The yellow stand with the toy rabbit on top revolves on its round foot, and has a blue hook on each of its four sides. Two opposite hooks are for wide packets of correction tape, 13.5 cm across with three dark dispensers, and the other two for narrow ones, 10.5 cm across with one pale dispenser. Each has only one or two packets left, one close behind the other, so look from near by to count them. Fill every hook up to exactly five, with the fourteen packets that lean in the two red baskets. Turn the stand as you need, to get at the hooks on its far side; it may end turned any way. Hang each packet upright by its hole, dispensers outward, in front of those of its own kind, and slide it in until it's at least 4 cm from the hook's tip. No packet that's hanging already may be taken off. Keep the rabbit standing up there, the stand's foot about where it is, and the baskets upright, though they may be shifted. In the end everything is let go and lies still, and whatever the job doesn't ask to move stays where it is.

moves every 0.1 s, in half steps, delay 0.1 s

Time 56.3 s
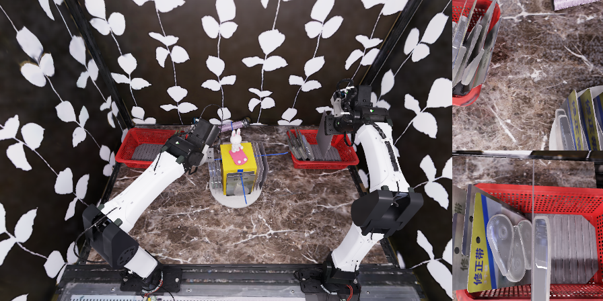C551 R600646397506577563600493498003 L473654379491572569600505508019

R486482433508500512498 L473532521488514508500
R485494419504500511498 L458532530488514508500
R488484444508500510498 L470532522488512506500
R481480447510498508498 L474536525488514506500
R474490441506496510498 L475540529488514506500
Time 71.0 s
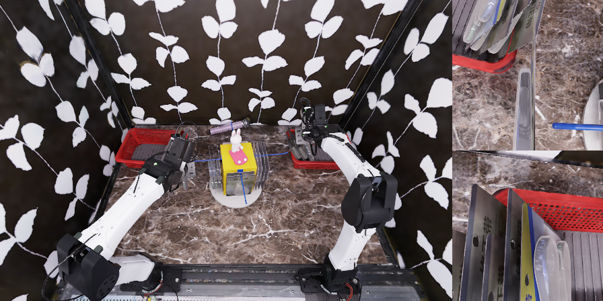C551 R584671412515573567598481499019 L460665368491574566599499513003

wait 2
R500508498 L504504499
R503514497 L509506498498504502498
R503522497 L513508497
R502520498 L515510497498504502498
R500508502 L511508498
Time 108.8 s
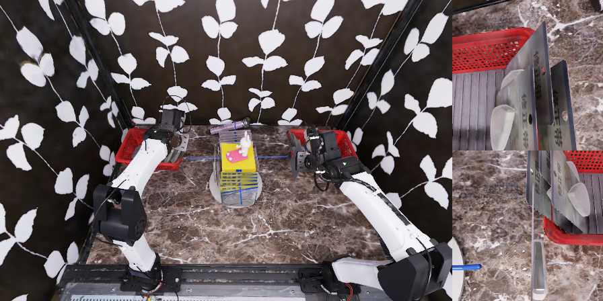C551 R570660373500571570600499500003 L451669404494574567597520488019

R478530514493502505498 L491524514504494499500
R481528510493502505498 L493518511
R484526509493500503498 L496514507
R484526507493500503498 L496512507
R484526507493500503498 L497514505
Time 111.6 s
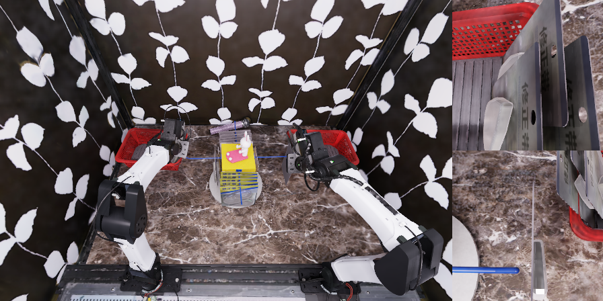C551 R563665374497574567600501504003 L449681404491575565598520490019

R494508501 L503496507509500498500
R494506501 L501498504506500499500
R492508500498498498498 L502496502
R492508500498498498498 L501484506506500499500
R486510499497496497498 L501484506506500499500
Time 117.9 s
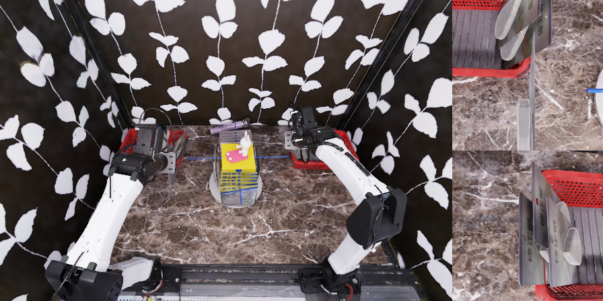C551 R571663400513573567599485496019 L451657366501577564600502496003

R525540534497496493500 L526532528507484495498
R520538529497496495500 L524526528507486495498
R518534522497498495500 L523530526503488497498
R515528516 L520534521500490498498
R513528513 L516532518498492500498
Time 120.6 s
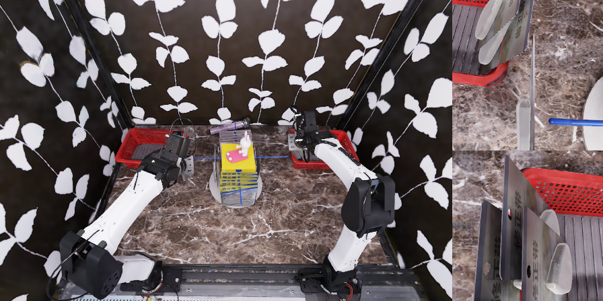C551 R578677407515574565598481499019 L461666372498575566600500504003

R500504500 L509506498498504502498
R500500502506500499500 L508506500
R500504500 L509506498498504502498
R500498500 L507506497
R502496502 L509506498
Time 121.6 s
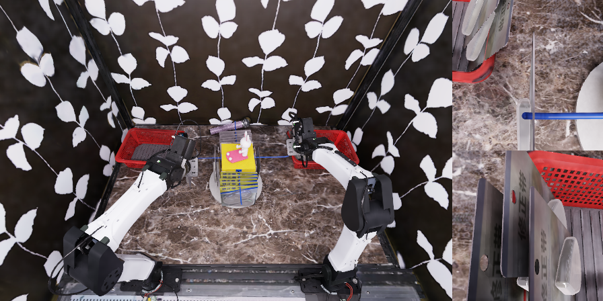C551 R578682407515574566598481499019 L464668372499576565600501500003

R502488498
R500488498
R500488498
R500488498
R502486498
R502486498
R502488498
R502492498
hold
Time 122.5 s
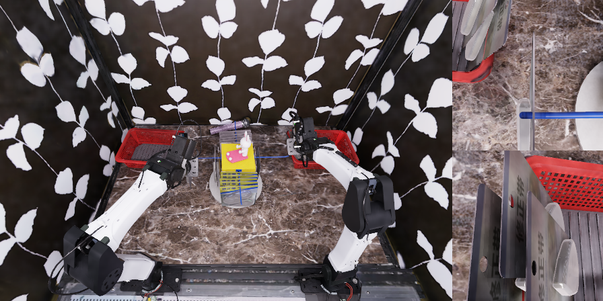C551 R578680407516573567598481498019 L464668372499576565600501500003

hold
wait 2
R508502500 L512502503
R518502502499500496500 L523504505500498498498
R531502501498500491500 L541502507
R543500501496500489500 L552494508
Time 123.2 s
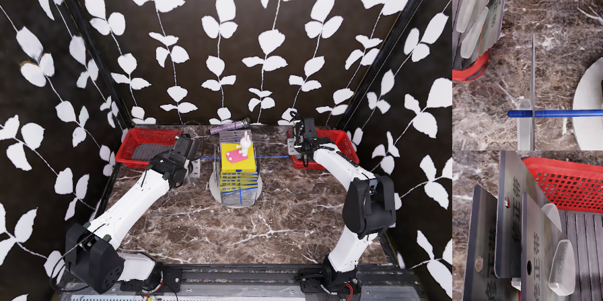C551 R580680407517573567598479498019 L467670372498577564600502500003

R547500502497500487500 L562490508
R549500501497500485500 L567490505
R537500500497498487500 L563490504
R527500500496498489500 L557490501
R514498501497498493481 L541492499502494500498
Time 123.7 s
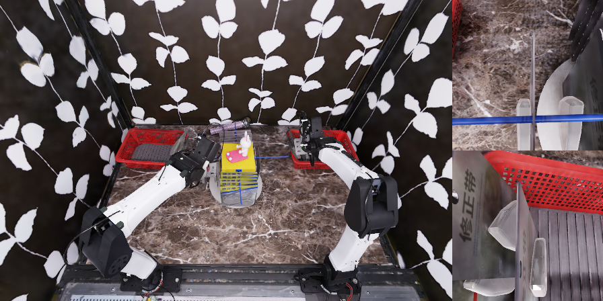C551 R588680407522572565596472498019 L482670373501576565600501498003

R508498500499498496481 L531494499502494500498
R506498501500500498494 L512494501500494500514
R506500501 L502494500500494502509
R506500501 L494492501500496502506
R506500501 L492488500
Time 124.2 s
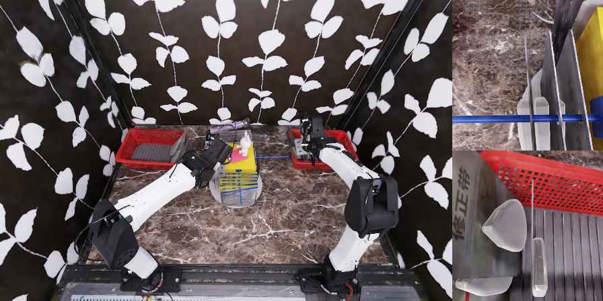C551 R588680407523572565596471499003 L487670373499575566600501500012

R506484501 L495478495
R506470501 L496466491
R507440504499500504498 L496454491500498502508
R507410506500500508498 L494450490500498502508
R505420505502500509498 L490464490497498503505
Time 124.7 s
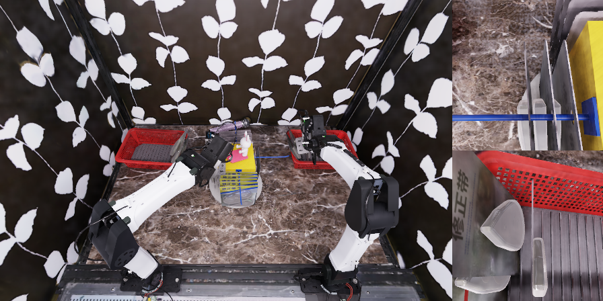C551 R590674408523572565596471498003 L487664372500574567600499501019

R495430505499498514498 L485476495495500505500
R487442503492496519498 L480480498494500507500
R487428511493496523498 L481476502496502507500
R487430501493498529498 L472480516496502507500
R484452480487498532498 L458488530496504509500
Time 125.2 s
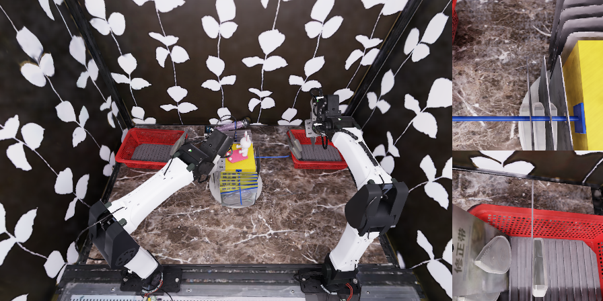C551 R591652411518568571598478496003 L486658373499574567600500501019

R479468467482498533498 L453496537495504511500
R475486445483498531498 L456498541495508511500
R473504426486498528498 L461496545498512510500
R473516410486498526498 L462492551498514508500
R475502402491498521498 L463492555500514508500
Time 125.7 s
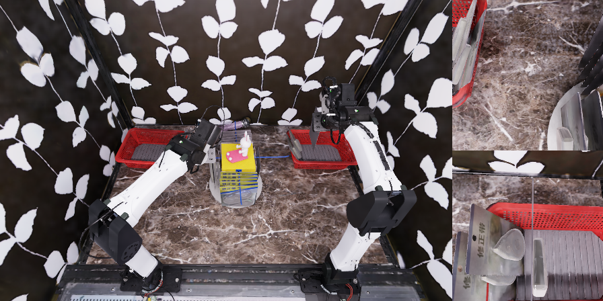C551 R590647400509575566600491497003 L475659381493575566600507503019

R478486407500498518498 L466490558501514506500
R479492409500498516498 L470494559501514506500
R483500439499500514498 L483492541501512504500
R477506446497500512498 L484494542501512504500
R470514442496498509498 L481496547503514505500
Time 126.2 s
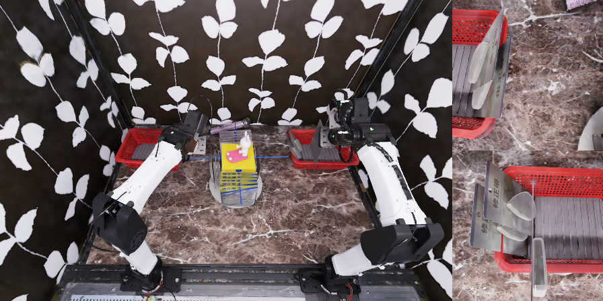C551 R589643383505574567600496497003 L468660391491575565599512500019

R466520425496498509498 L470498559503512505500
R447524433498496508498 L467510566503510505500
R432532446500496508498 L470516569503512505500
R433540469499498506498 L478516563503512503500
R438554492501502506498 L481516559503512503500
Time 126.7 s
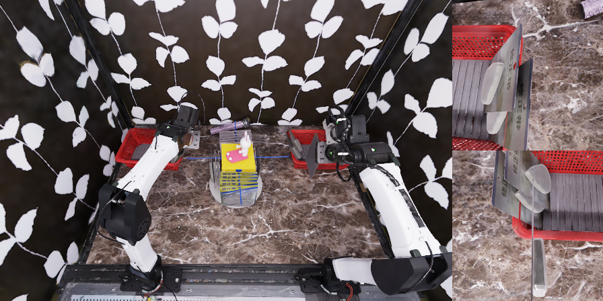C551 R580650369500576565600498502003 L460665402489575565599516498019

R446556510505506507498 L483512558505512503500
R453552518506508508498 L486508554508512502500
R456536523509508506498 L489508549506510501500
R459520528511508507498 L491504541506510501500
R461514526509506506498 L494504536504508499500
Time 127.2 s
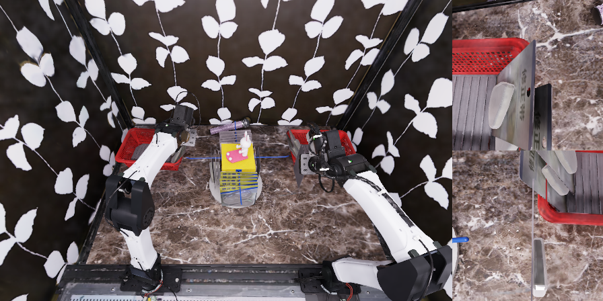C551 R572660369501576565600498502003 L456670410489575565598519495019

R468518526505506505498 L495500532504508499500
R473520521503506505498 L496496528504508499500
R475522519501504504498 L497494524504506499500
R476520517 L497496522504506499500
R475518519 L497496522504506499500
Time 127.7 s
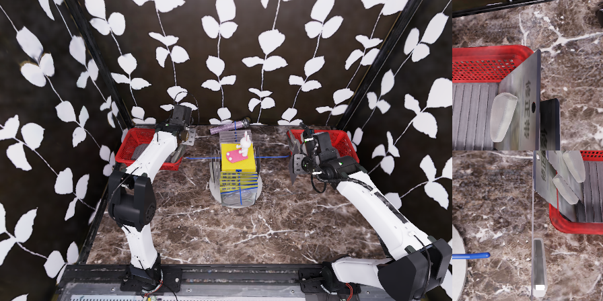C551 R568662371501574568600499500003 L455672413489574566598520494019

R473520519 L497498524504506499500
R474522517 L495500523504506499500
R477520513 L498498520502506498500
R481516510 L498494516502506498500
R486514509 L499492512503504497500
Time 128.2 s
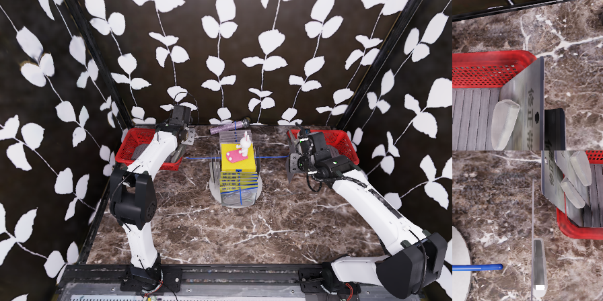C551 R566663373501573568600499500003 L454674415489574566598520494019

R488514508 L500490510503504497500
R486514507 L500490510503504497500
R486514507 L500490510
R488512506 L500492510
R493506503 L501496506
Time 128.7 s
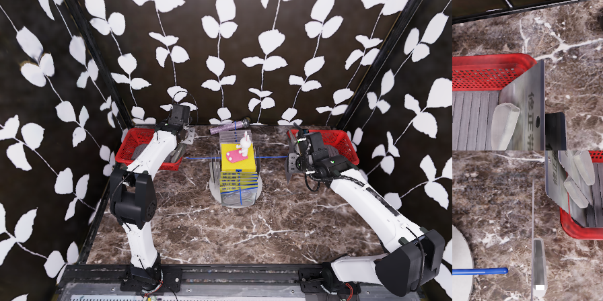C551 R565665374501574567600499499003 L454673416490573567598519493019

hold
hold
hold
hold
hold
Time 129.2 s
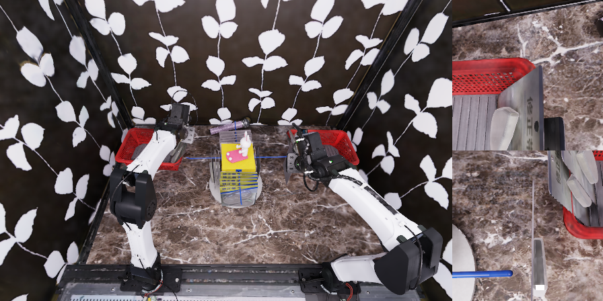C551 R564665374501574567600500499003 L454672416492573568598519492019

hold
R496504499 L498506502500502500500
R492508500496498499498 L496514501
R488510499 L494524501
R488512499496496499498 L497536495
R492506500 L498536491
R494504499 L500532492
R492506498498498500498 L499526494
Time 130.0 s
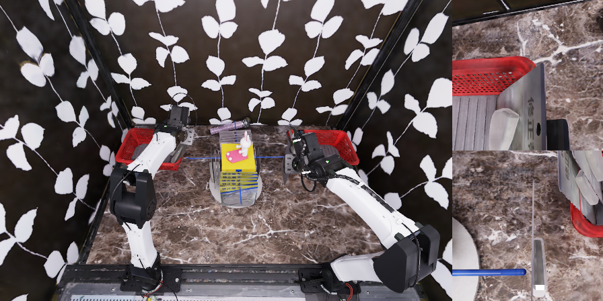C551 R562666374500575566600500501003 L454676417492573568598519492019

R492506498 L499528494
R494508499496498499498 L500526492
R494508501 L500524492
R492508498497496497498 L500524492
R492506498 L498524491
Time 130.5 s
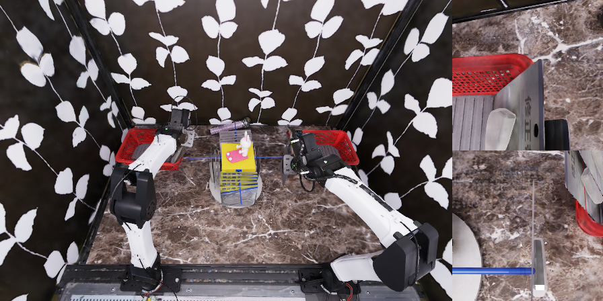C551 R561668374499576565600499502003 L454679417492573568598519492019

R494502499 L498518491
L500514492
L500512492
L498514489
L498510491
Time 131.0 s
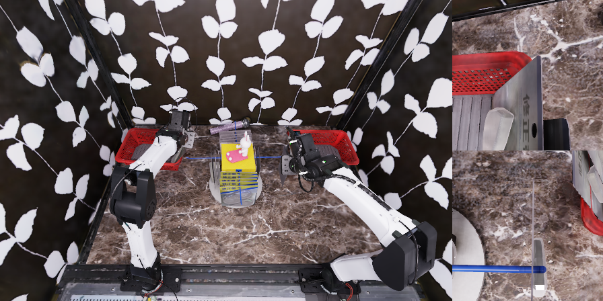C551 R560668373499576565600499503003 L454681416492573568598519491019

L499502494
L500496498
L500494498
L500494498
L500494498
L500496498
L500496498
L500496498
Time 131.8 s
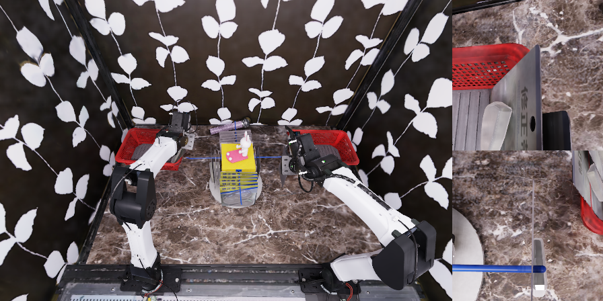C551 R560668373499576565600499503003 L453682416492574567598519491019

L500494498
L500494498
L500494500
L500494500
L500494500
L500494500
L500496500
hold
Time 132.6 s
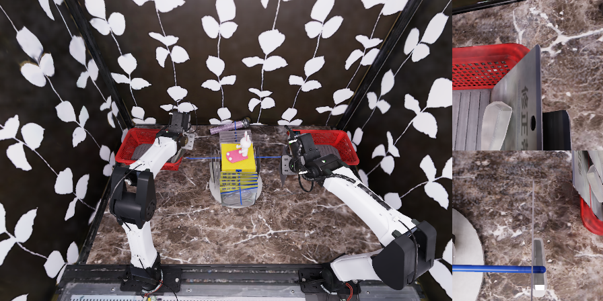C551 R560668373499576565600499503003 L453681416492573567598519491019

hold
hold
R488502499502502502498 L492500500499502504500
R476504499 L484500500499502506500
R458506497 L469500501500500510500
R449504501503506503498 L456500502499500512500
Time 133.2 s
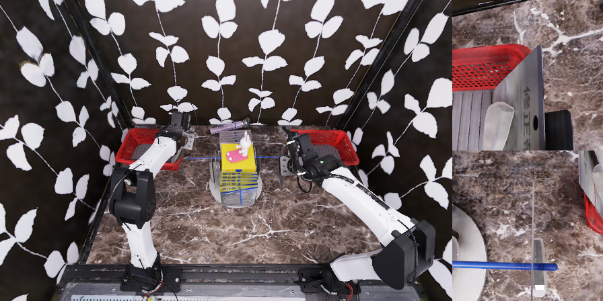C551 R556669373498576565600498505003 L452681416491573567597520490019

R440500503503508505498 L450500503499498514500
R438496502503508505498 L448500503498498516500
R442496503503510505498 L459502501498500516500
R447500500501510504498 L467500501499500514500
R459504499500510502498 L477502501500500510481
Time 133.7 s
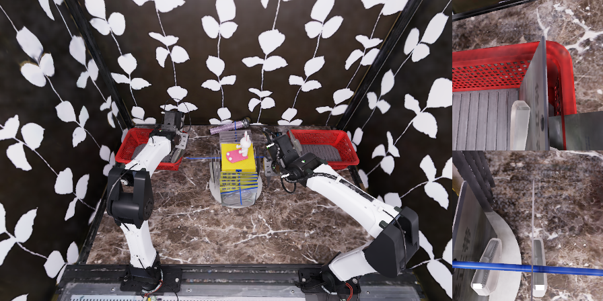C551 R542668373497575566600498507003 L445681416487573567596527490019

R468506497500510502498 L485502501498498508481
R486506497500510502514 L488502499499498506494
R500504498500510502509 L492504500
R508500500500508502506 L492504500
R508500500500508502500 L492504500
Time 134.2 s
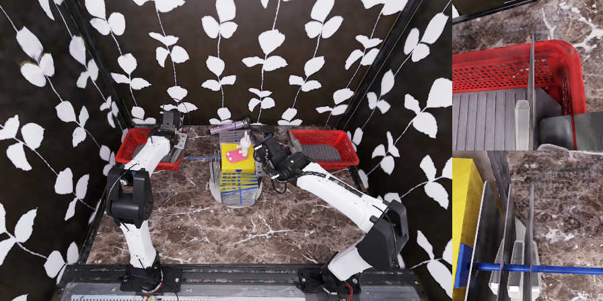C551 R537668373498575566600499505012 L444681416486573567595529490003

R508490494498506502500 L492488498
R507480489498506500500 L491474496500498500498
R507464487 L490442492499498496498
R506458483 L490412490500498492498
R514466491496506499508 L492390488503498486498
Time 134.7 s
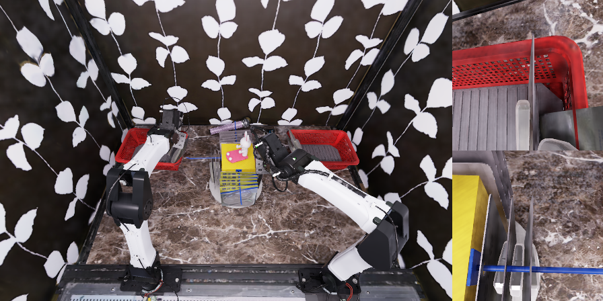C551 R537662373497574568600500504012 L442677416485574565595528490003

R525480499495506497508 L502386484502500480498
R532492505493506494505 L507398477499500477498
R539502519494504492500 L508412465496500472498
R548506531494504490500 L509426451492500472498
R551508538494502490500 L509434441491502469498
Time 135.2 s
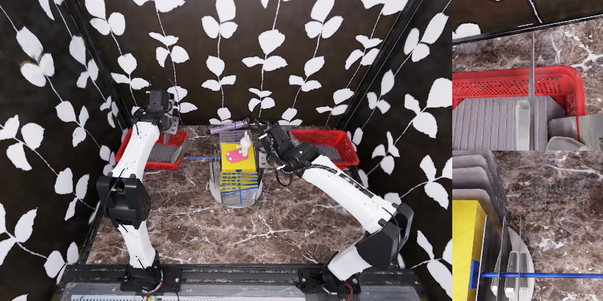C551 R541656375501573568600498501019 L440655413491573567598519492003

R548508542494500490500 L510446426492502472498
R547508545495498493500 L513456413496502472498
R547508547495498493500 L513466405497502477498
R546510551495496493500 L513484405497502479498
R541508556497496493500 L512496410498500483498
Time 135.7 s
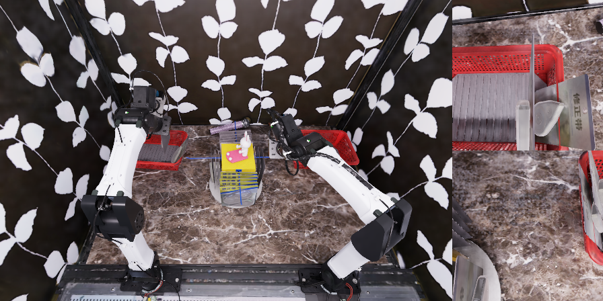C551 R552656385507574567600492498019 L440645397500575566599508491003

R540508558499496494500 L509508414495500485498
R523506542 L510508445497500487498
R523510544 L510504445498500489498
R526514549500496498500 L514506440500500492498
R532518560 L514512421498498491498
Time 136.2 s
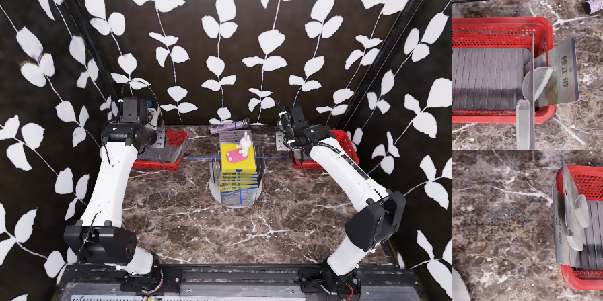C551 R559657393511574567599487499019 L440645381502576565600504492003

R538528568501498496500 L533518427500494492498
R538534570 L549530439502490492498
R529530562500496498500 L555542457499488494498
R527530561502496498500 L545558490501482494498
R523528561504498499500 L534560514505478495498
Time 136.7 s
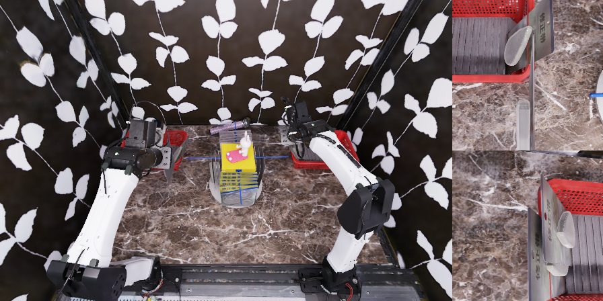C551 R568663405515574565598483498019 L449651366504577563600502492003

R520528556 L527558527507478495498
R518528549502498500500 L528542531510482494498
R515524542 L529524535513486495498
R512520536 L529516535512488494498
R511518531503498503500 L526516530509488496498
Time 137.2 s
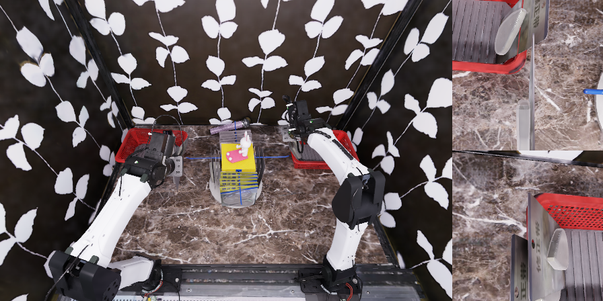C551 R572668413516574565598480497019 L454661368499576565600502500003

R507514524 L521518527505490495498
R505512522 L519520525503492497498
R505512522 L518520522503494497498
R507512522 L519518523502494498498
R507516522502500502500 L522520521
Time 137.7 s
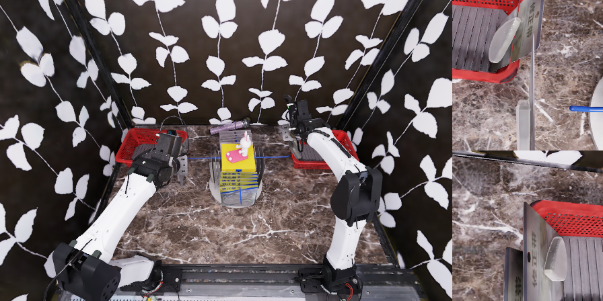C551 R573670416517573566598480498019 L456663370498575567600500502003

R506518520 L522520521
R505514515 L516516520
R505510513 L511514515
R506506512 L507512514
R504506509 L508512512
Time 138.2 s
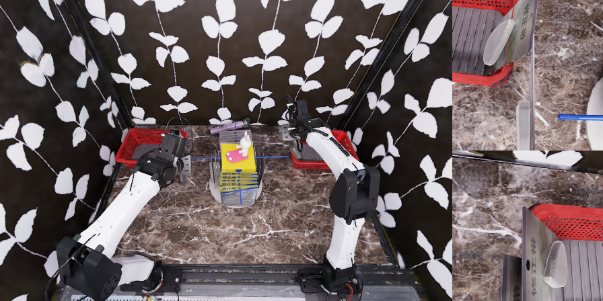C551 R573671417517573566598479498019 L458664372497574567600501503003

R504508509 L508512510
R504508509 L508512510
R503510507 L508512510
R501508504 L505508505
R498504502 L502504502
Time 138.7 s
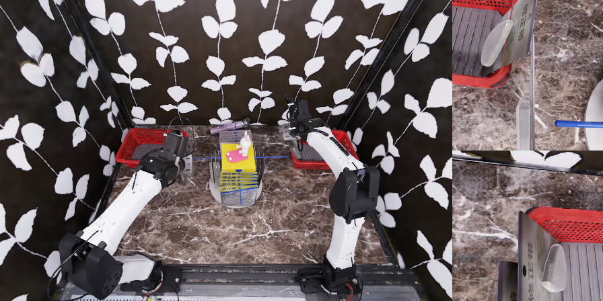C551 R574672418516573567598480497019 L459665373497575567600500504003

hold
hold
R500504498
R500504498
R500504498
R500502498
R500504498
R500504498
R500502498
R500502498
hold
hold
R500502498
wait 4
R504502499498496500500 L504502499
R506504499498494500500 L511504498498504500498
R506510499500494500500 L515506499
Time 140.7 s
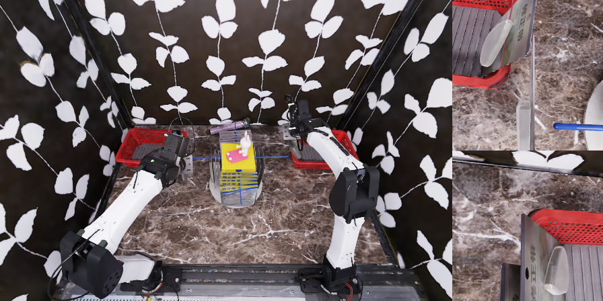C551 R574672419515573567598481498019 L460666373497574567600500504003

R504516499 L515508499498506502498
R500520500 L516510500496506501498
R497510503506496501500 L516512500496506501498
R498500508508496502500 L514512501496504501498
R498496508508498502500 L512512501
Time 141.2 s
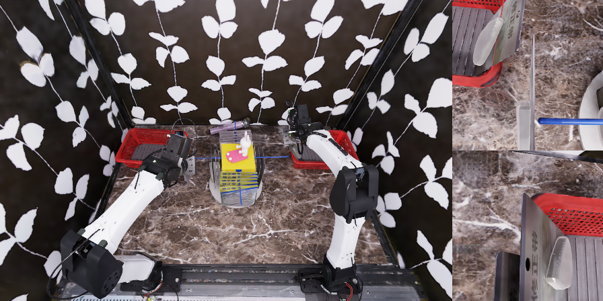C551 R575679417515575564598480500019 L462666372499575566600500501003

R498492508508498502500 L512512501496504501498
R499496506508498502500 L514514501496504501498
R499496504506498501500 L515514499496504501498
R499498504508498502500 L515514499494504501498
R499496506508498502500 L515512499494506499498
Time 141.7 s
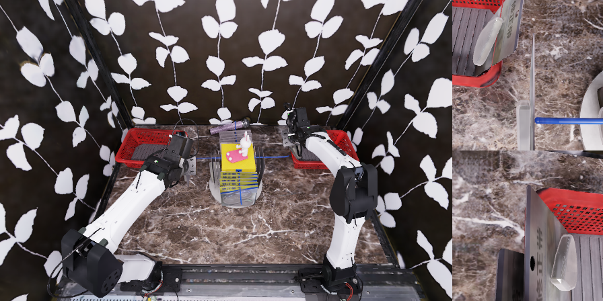C551 R575681418515575564598480500019 L462666372497574567600502502003

R499494506508498502500 L515512499494506499498
R497488505506498501500 L515510499495506497498
R497486503506498501500 L515510499495506497498
R497486503506498501500 L513510499497504497498
R497486503506498501500 L508504500
